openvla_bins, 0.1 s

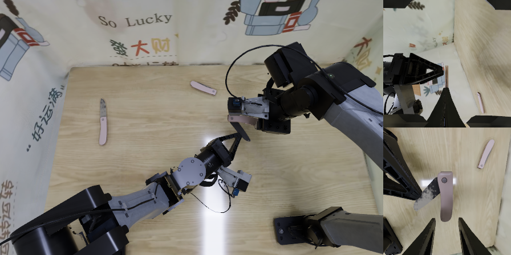R 177 -22 595, -19 20 96, 9 -97 22, 42. L 119 25 595, 76 -58 30, -22 21 95, 2. Camera 705, 0 -30 -95

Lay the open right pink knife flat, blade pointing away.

128 128 129 128 128 127 116 128 128 128 128 128 128 0
